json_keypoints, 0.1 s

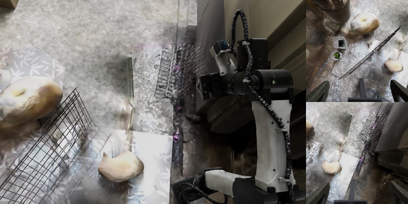R 277 -346 644, 45 -1 -89, 0 -100 1, 94. L 270 349 645, 46 1 -89, 3 -100 1, 94. Camera 50 28 1273, 31 -26 -91, -31 -94 16
{"right": {"points": [222.3, -344.6, 751.0, 277.2, -288.7, 643.7, 276.6, -402.7, 644.6]}, "left": {"points": [215.0, 347.4, 751.8, 272.1, 291.5, 645.7, 268.5, 405.5, 645.0]}}

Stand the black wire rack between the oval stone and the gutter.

{"left": {"points": [215.9, 347.9, 747.9, 271.9, 299.6, 642.0, 270.5, 395.1, 640.8]}}
